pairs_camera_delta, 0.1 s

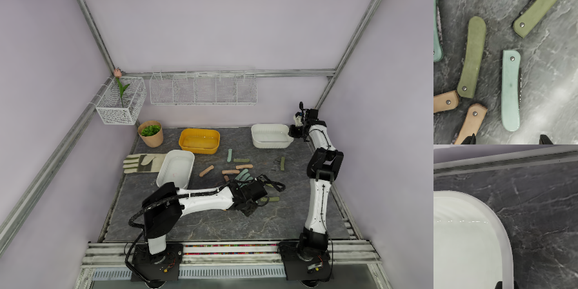R 454 -68 1093, -18 8 98, 97 15 17, 6. L 136 268 796, 30 37 88, 65 59 -47, 47. Camera 875, 1 -64 -77

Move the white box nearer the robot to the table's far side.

R: position x=-2 y=-4 z=-1 rotation rx=+1.1 ry=-0.4 rz=+0.3 grip=-6 | L: position x=+2 y=+2 z=+4 rotation rx=+0.0 ry=+0.0 rz=+0.1 grip=-1
